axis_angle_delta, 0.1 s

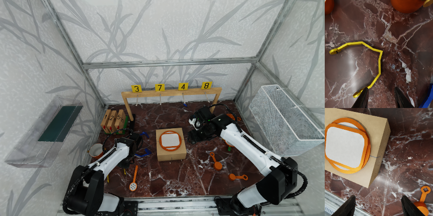R 296 -112 182, 17 30 -94, 31 -92 -24, 63. L 223 311 64, 4 46 -89, 99 -11 -1, 38. Camera -54 50 869, 65 1 -76, -2 -100 -3

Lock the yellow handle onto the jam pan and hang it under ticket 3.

right position: 0.0 -0.3 -0.3; rotation: -0.71 -0.27 -0.65 1.1; gripper: 6.4
left position: 0.0 0.2 0.1; rotation: 0.76 -0.64 0.05 0.5; gripper: 3.7
